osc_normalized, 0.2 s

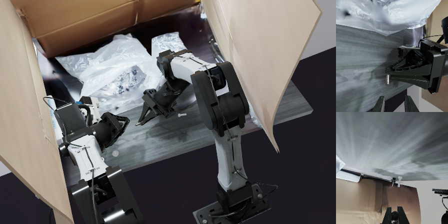R 336 -17 66, -12 76 -64, -93 -32 -20, 9. L 322 44 123, 36 -74 -57, -3 -62 79, 24. Camera -188 130 1048, 46 -20 -86, -41 -91 0

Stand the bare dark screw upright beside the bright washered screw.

[-0.005, 0.005, 0.000, 0.002, 0.007, -0.006, 1.00, 0.001, 0.000, -0.004, -0.004, 0.000, 0.000, 0.49]
